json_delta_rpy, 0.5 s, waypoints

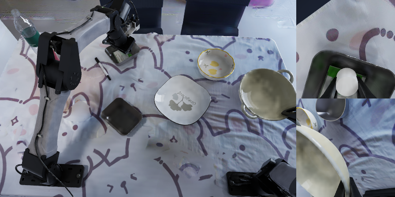R 190 -394 150, 39 33 -86, -64 -57 -52, 7. L 523 136 33, 27 -16 -95, -53 -85 0, 30. Camera -77 -1 737, 46 4 -89, 5 -100 -2

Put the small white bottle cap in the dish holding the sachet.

{"right": {"position": {"x": 0.0, "y": -0.3, "z": -0.1}, "rotation": {"roll": -0.1, "pitch": 0.0, "yaw": 0.0}, "grip": 0.00}, "left": {"position": {"x": 1.0, "y": -4.8, "z": -7.5}, "rotation": {"roll": -0.5, "pitch": 0.0, "yaw": -0.5}, "grip": 0.00}}
